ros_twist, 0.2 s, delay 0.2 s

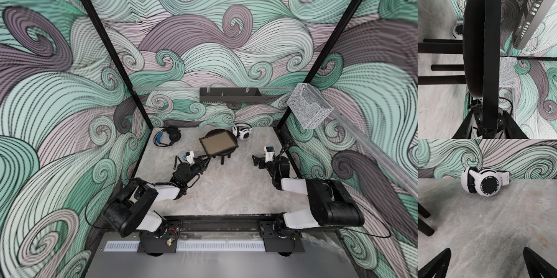R 389 -280 102, 90 21 -37, 20 -98 -8, 88. L 324 58 186, 72 -69 -3, 3 -1 100, 33. Camera -54 57 795, 65 0 -76, 0 -100 0

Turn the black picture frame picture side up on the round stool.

right_twist: {linear: {x: 0.000, y: 0.000, z: 0.000}, angular: {x: 0.00, y: 0.00, z: 0.00}}
right_gripper: {position: 0.088}
left_twist: {linear: {x: 0.000, y: 0.000, z: 0.000}, angular: {x: -0.01, y: 0.00, z: 0.01}}
left_gripper: {position: 0.000}
